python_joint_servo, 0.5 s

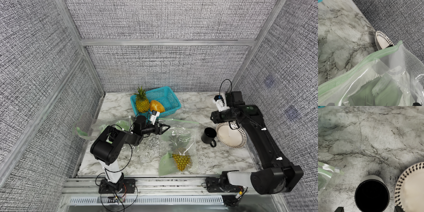R joints 4 77 79 -64 -5 -8, 313 -269 241, 48 12 -87, 22 -98 -1, 50. L joints -25 102 37 49 47 -34, 322 18 133, 28 -94 -19, -62 -33 72, 74. Camera -121 66 887, 63 0 -78, -1 -100 0
right.servo_j([0.067, 1.338, 1.385, -1.121, -0.080, -0.136])
right.gripper.move(0.050)
left.servo_j([-0.429, 1.783, 0.637, 0.856, 0.815, -0.597])
left.gripper.move(0.074)

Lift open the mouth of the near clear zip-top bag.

right.servo_j([0.078, 1.323, 1.358, -1.073, -0.085, -0.150])
left.servo_j([-0.427, 1.648, 0.648, 0.828, 0.896, -0.334])
left.gripper.move(0.072)
